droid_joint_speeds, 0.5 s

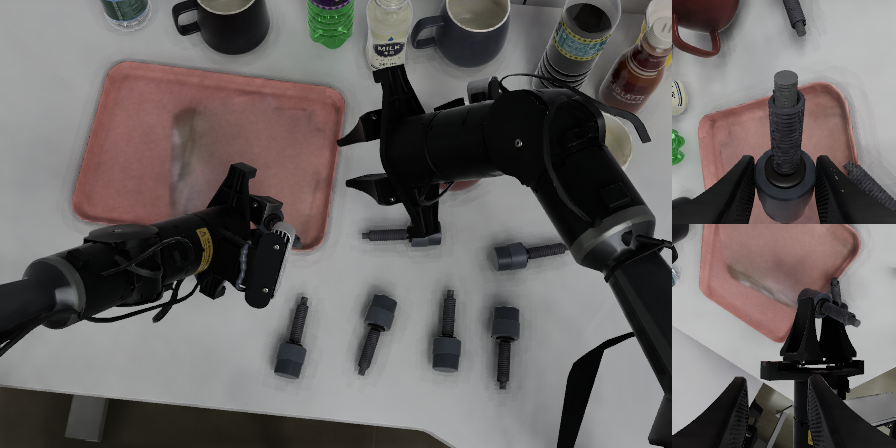R joints 28 99 -88 29 57 80, 335 -9 253, 18 59 -78, -84 -32 -44, 30. L joints -32 94 -41 60 -4 16, 324 87 93, 52 -42 -75, -76 19 -63, 32. Camera 21 -26 950, 34 4 -94, 12 -99 0

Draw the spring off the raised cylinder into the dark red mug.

[0.05, 0.19, 0.05, 0.06, -0.23, -0.09, 0.71, 0.15, 0.15, -0.22, 0.10, -0.32, -0.85, 0.82]
